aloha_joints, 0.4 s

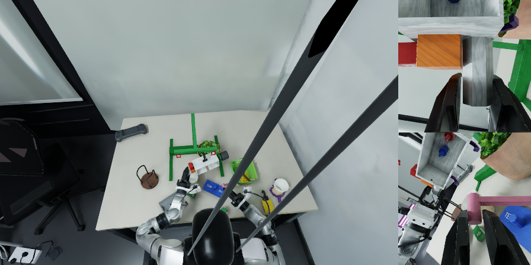R joints 6 -34 -8 -31 93 34 2, 269 -98 146, 78 63 -6, 35 -51 -78, 14. L joints -38 50 -51 -27 32 45 9, 371 81 177, 96 -27 9, 6 -13 -99, 24. Camera -59 41 1023, 62 -3 -78, -6 -100 -1
[-0.660, 0.866, -0.896, -0.463, 0.566, 0.792, 0.161, 0.29, 0.099, -0.598, -0.135, -0.540, 1.616, 0.597, 0.037, 0.17]

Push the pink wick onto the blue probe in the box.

[-0.713, 0.715, -0.961, -0.110, 0.665, 0.581, 0.481, 0.00, -0.160, -0.512, -0.054, -0.303, 1.748, 0.607, 0.103, 0.00]
